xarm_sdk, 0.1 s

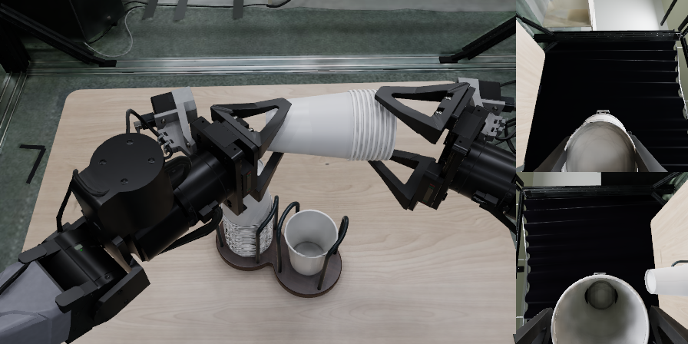R 335 -121 313, 57 82 -2, -2 -1 -100, 91. L 338 -10 314, 69 -72 -3, 1 -3 100, 50. Camera 5 -3 718, 56 3 -83, 1 -100 -3
right.set_servo_cartesian([334.8, -121.2, 313.2, -90.9, 0.6, -34.7])
right.set_gripper_position(843)
left.set_servo_cartesian([337.8, -10.1, 313.9, 91.6, -0.6, 44.0])
left.set_gripper_position(466)

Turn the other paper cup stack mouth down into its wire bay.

right.set_servo_cartesian([332.2, -119.4, 309.6, -91.4, 0.2, -33.0])
right.set_gripper_position(846)
left.set_servo_cartesian([330.6, 11.4, 313.1, 93.6, -1.4, 42.8])
left.set_gripper_position(425)
